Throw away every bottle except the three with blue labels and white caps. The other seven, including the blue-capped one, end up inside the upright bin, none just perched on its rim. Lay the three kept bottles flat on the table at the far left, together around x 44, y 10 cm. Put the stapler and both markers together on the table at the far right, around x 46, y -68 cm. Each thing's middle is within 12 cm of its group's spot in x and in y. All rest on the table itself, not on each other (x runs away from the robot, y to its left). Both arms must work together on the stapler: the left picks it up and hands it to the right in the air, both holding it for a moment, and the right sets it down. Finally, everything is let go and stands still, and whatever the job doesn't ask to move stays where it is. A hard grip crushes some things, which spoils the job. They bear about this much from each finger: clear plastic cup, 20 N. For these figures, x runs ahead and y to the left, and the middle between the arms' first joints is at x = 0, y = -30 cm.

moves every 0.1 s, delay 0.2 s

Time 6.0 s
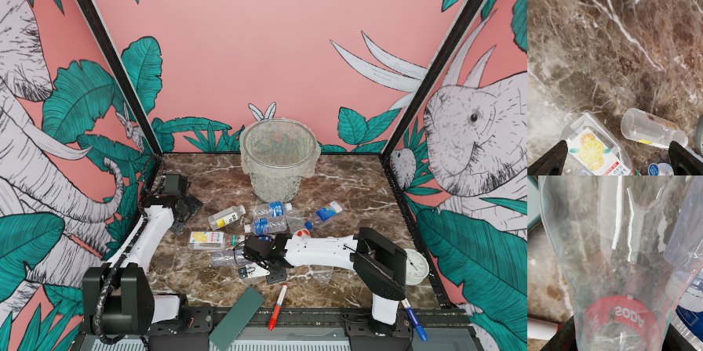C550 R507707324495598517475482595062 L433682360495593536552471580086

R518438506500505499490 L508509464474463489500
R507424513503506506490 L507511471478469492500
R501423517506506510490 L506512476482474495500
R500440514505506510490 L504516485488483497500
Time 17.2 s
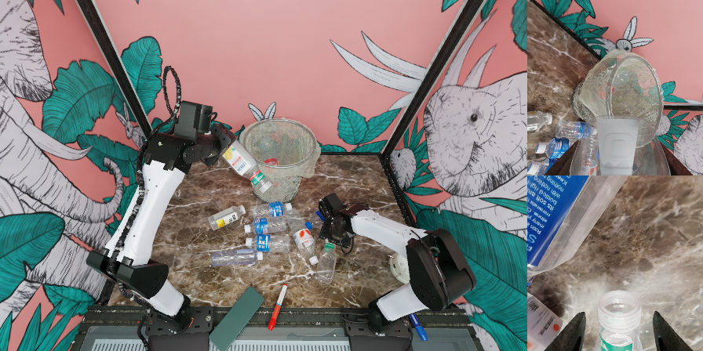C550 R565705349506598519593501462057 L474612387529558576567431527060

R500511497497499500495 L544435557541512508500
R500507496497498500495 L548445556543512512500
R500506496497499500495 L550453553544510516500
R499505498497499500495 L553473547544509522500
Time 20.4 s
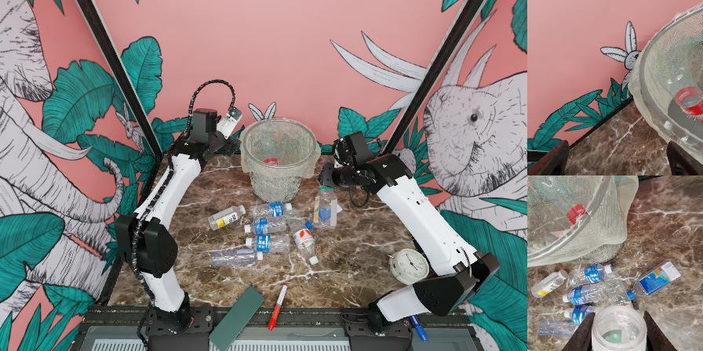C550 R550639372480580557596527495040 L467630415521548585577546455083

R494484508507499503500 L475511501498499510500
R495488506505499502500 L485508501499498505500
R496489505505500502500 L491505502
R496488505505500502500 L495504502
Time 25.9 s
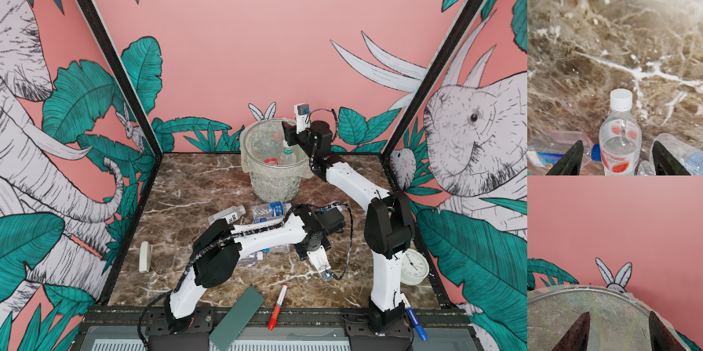C550 R524629432460503592592500540053 L543691331522597509408524468057

R504498492498498499500 L495499489497501503500
R510497479493498490500 L496499489497501503500
R516491466489497482500 L495499489497501503500
R526484450488494472500 L495499489497501503500
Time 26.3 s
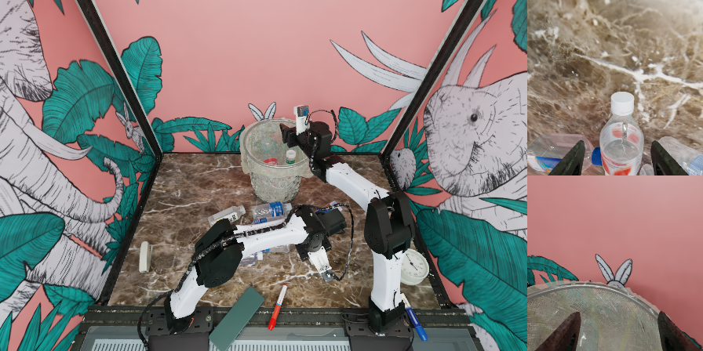C550 R525632432460507592592499540066 L544692331522597509408524468055

R532486441487491466500 L495499489497501503500
R541500432485487460500 L495499489497501503500
R546517427482484457500 L495499491497501503500
R546527428480483458500 L497498495
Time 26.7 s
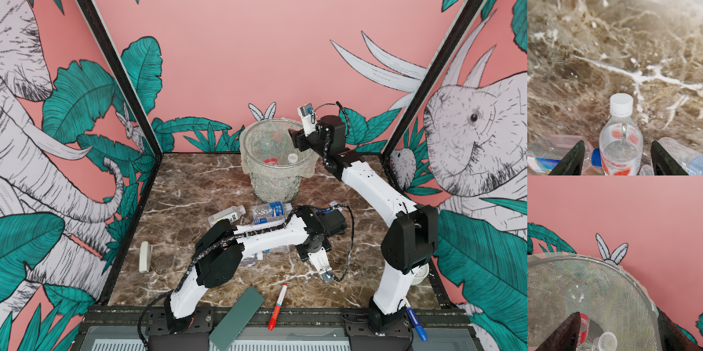C550 R533625418461526589588480544066 L543692330521597509408523469055

R544531430480482461500 L499498498
R534531442483483468500
R527526454487484474500
R519519468491487483500
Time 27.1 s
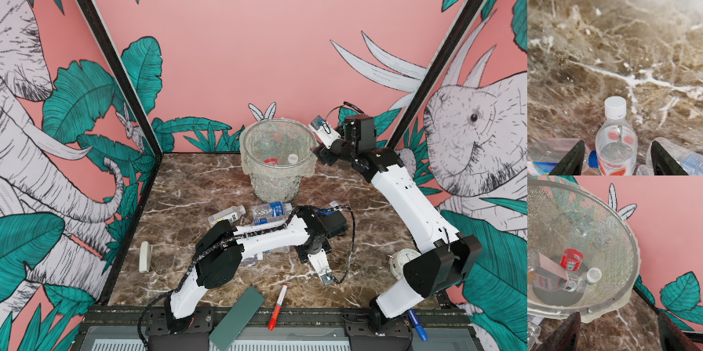C550 R548627398466553578568456559066 L543691329520598507407521469055

R513515477493490489500
R506509487496495496500
R500504494498498501500
R498501496498499503500
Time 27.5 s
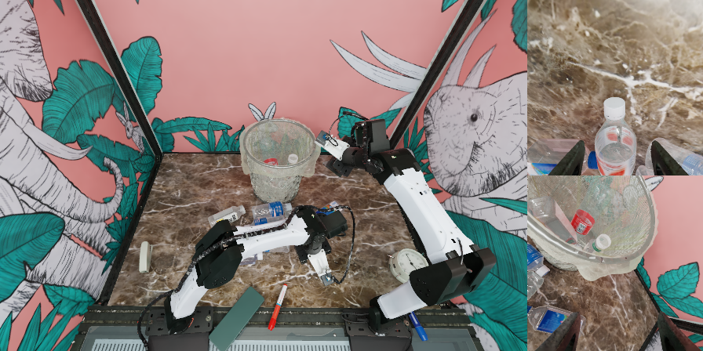C550 R555631390470564571553450568066 L542691328519598506407520469055

R498499497499499503500
R498498497499499503500
R498498498499499503500
R498498498499499503500
R498498497499499503500
R498498498
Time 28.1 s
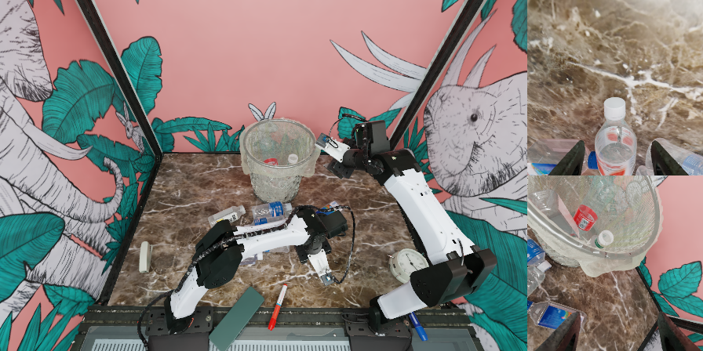C550 R555632389470565570552450569066 L542691328519598506407520469055

R498498498
R499498498
R500498499
R500498499
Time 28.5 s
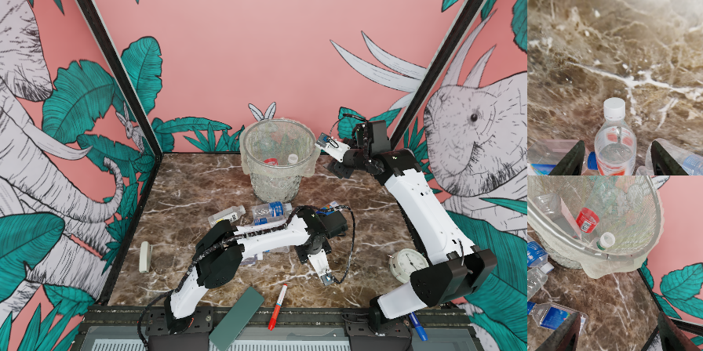C550 R555632389468565569552451570066 L542691328519598506407520469055

hold
R500498500
R500498500
R500498501
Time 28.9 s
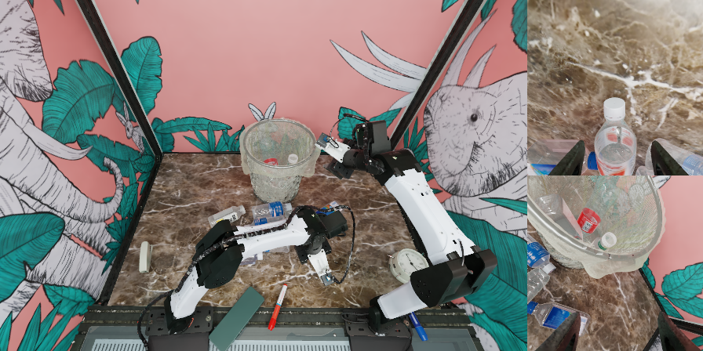C550 R555632388468565569553452570066 L543691329519598506407520469055

R500498501
R500498501
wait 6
L506510504501499498500
L513520507502498496500
L516536509502498496500
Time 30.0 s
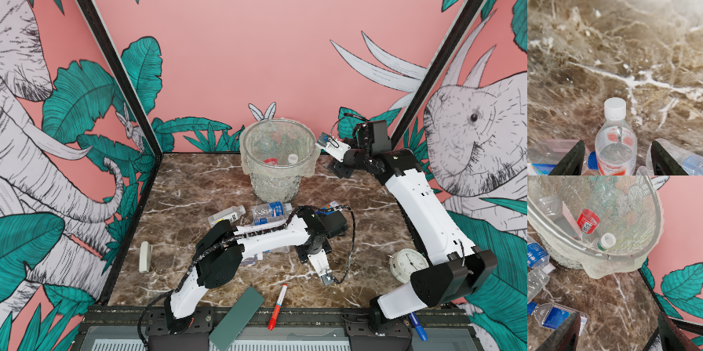C550 R555632388468565569553452570066 L543691329520598506407521469055

L515548508502498497500
L508546505500499500500
L502537502500499502500
L498519500
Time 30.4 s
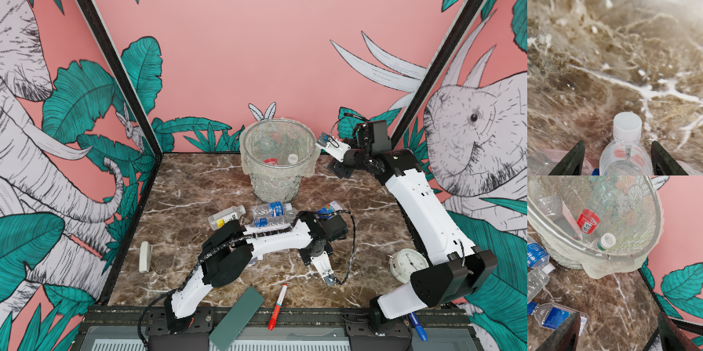C550 R555632388468565569553452570066 L547701330523597507408524468055

L494510498500500502500
L493505499500500503482
L493504499500500502482
L494504499500500502490
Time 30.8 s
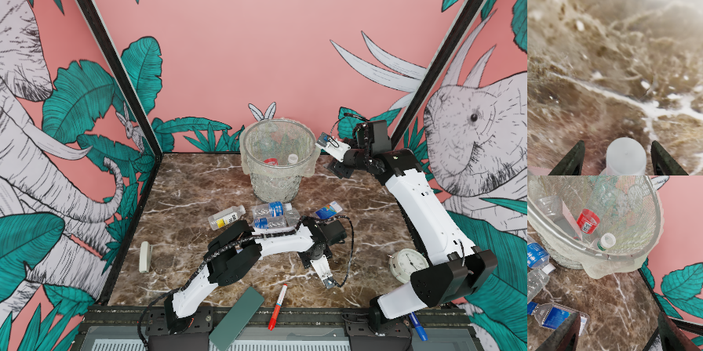C550 R555632388468565569553452570066 L548708331522597507408523468051

L494504499
L494504499
L494503499
L494503499500500502479
L495502499500500502479
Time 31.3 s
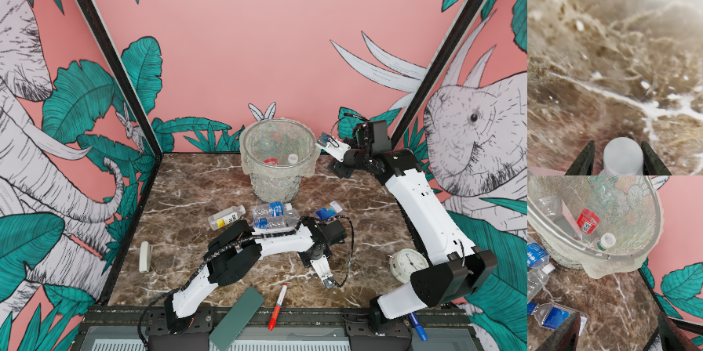C550 R555632388468565569553452570066 L548708331522597507408523468038

L497500500500500501489
L497500500500500501490
L498500500500500501490
L498500499
L498500499
L495491496499499502490
L493483493499499503490
L491463488499496502490
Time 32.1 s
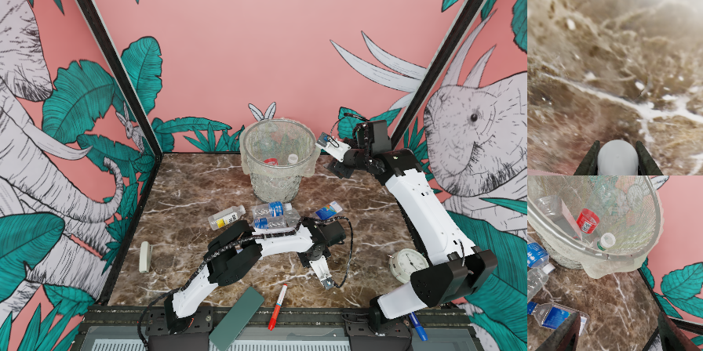C550 R555632388468565569553452570066 L547709330520598507408521468028

L492444486499493500490
L496420485500488492490
L501403487502485484490
R500511496499495495500 L498398491503480478490
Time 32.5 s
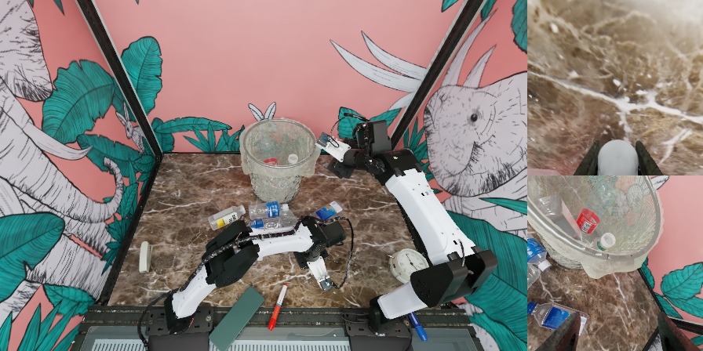C550 R555632388468565569553452570066 L542704328514599505408515464028

R500522492497490489500 L496400494503477475490
R500544484494480481500 L490407499502475474490
R501565475489473475500 L484415501501475475490
R500583468485466472500 L482424507501477477490
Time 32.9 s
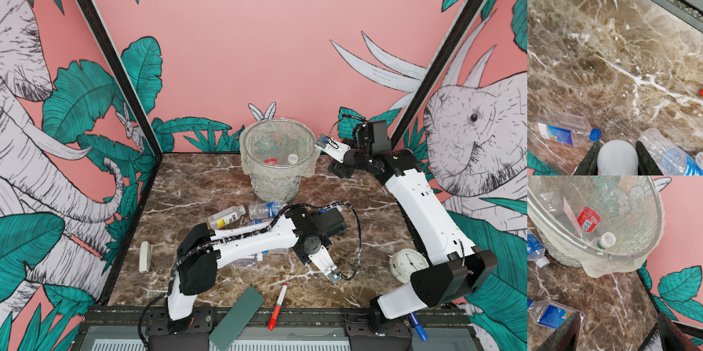C550 R555633388468566568546448572066 L541674325532594513421534449028

R499587464483461472500 L483429512501479479490
R499591465483459474496 L486439515502483482490
R499596467482458477500 L489446517502485484490
R496591463480459481495 L494452515503489485490
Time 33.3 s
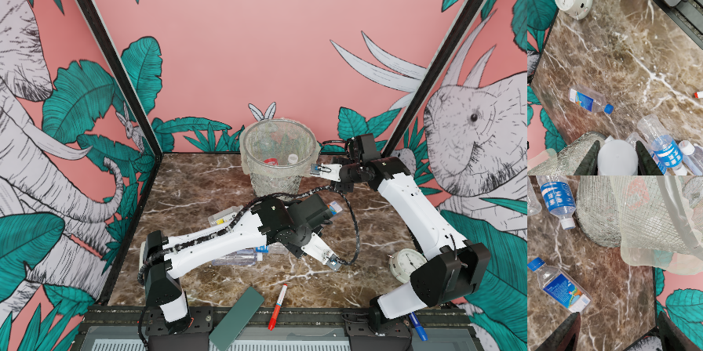C550 R555653381470581551509449585066 L535653326547586522441548435028

R493581459480461485500 L497456512504492486490
R488563458482466489495 L500464508504495488490
R483551456483470491500 L503469506504498490490
R482542465486479495500 L504473505504499491490
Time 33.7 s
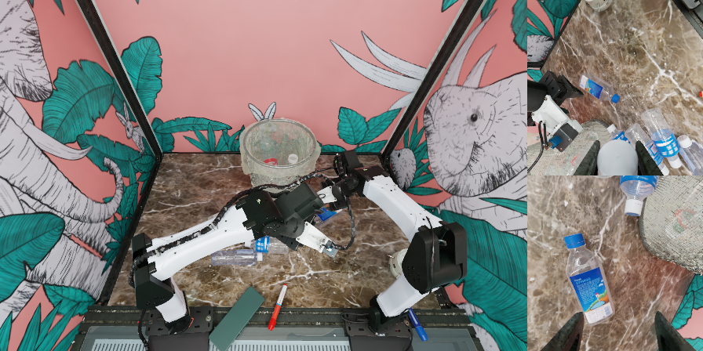C550 R555677374474592528468464588060 L531646329550582527451552430028

R485539474488487497500 L505474505504499491490
R493532477488494498500 L505474505504499491490
R498525479489498499500 L505474505504499491490
R500519480490499499500 L504476505504499492490
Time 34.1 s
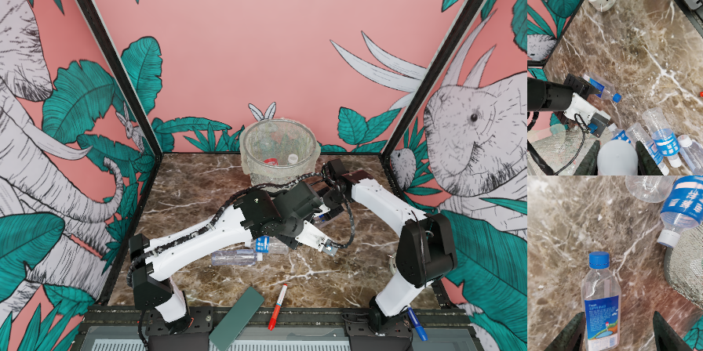C550 R549685369475595517449472581057 L531645329551582527452553430028

R501517480490499499500 L504481504503499493490
R501516481490499499500 L504489503502499496490
R501516481490499499500 L504497502
R501516481490499499500 L503501501
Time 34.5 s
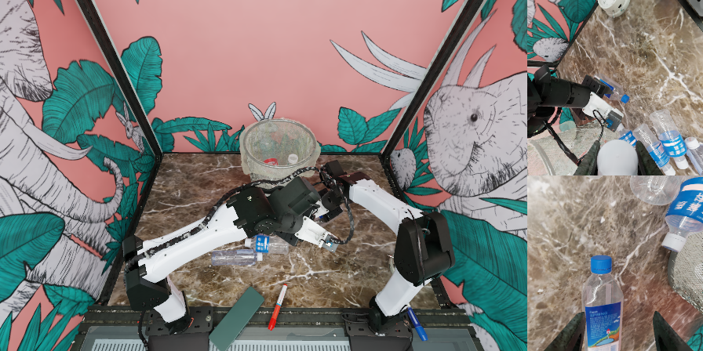C550 R549687368475595516448473581057 L532638330555578530456558431028

R501516481490499499500 L502503501
R501515481491499499500 L502504500
R501511485493499500500 L502504500
R500505491496500500500 L501504500
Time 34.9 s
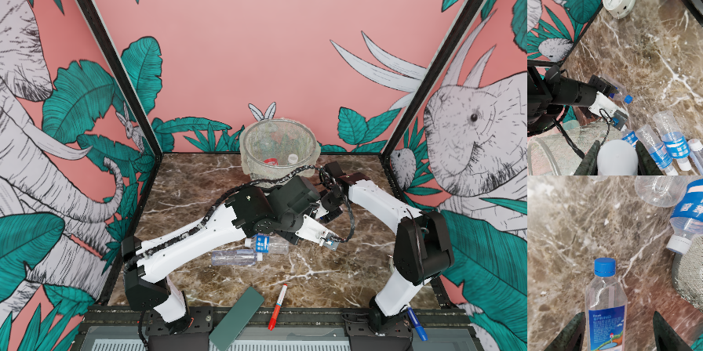C550 R549689366475596513448476582057 L532637330556577531458559431028

R500501496 L501504500
L501504499
L501504500
L501504500
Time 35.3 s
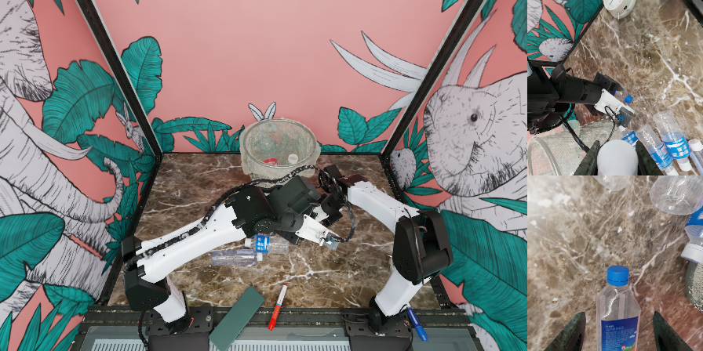C550 R549691363475597508447480583057 L532637330557576531458559431028

L501503500
L501502500
L500501500
hold
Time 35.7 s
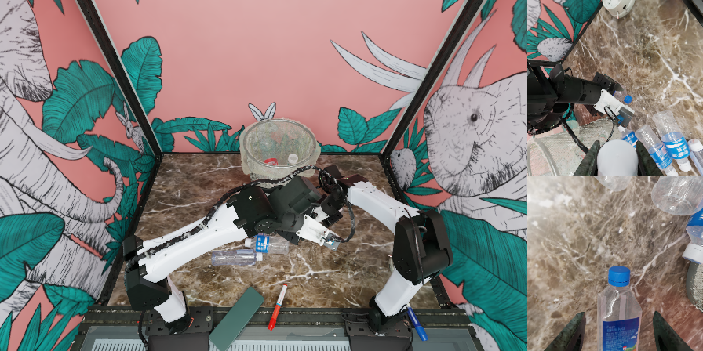C550 R549691363475597508447480583057 L532638331556577531457559431028

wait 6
R497506506502500501500 L496492504500497498490
R493513510503501502500 L493485508501494496490
R488525515504501502500 L488467518502489492490
R485535518505502502500 L482453527503485489490
